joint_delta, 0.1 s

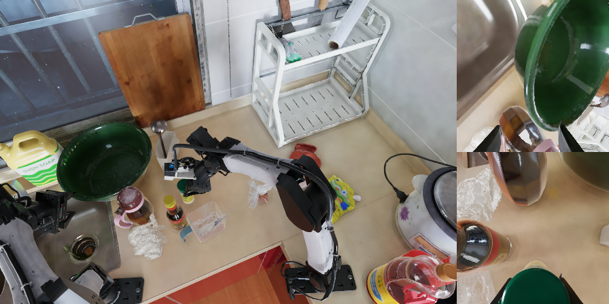R joints 44 114 87 -38 -31 -45, 274 79 99, -10 63 -77, 99 12 -3, 40. L joints 45 57 50 -61 33 -38, 212 390 166, 62 -16 -77, 75 -18 64, 50. Camera -112 -47 875, 55 -2 -83, -5 -100 -1

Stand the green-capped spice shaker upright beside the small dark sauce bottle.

R499499480520489486495 L500500500500500500499
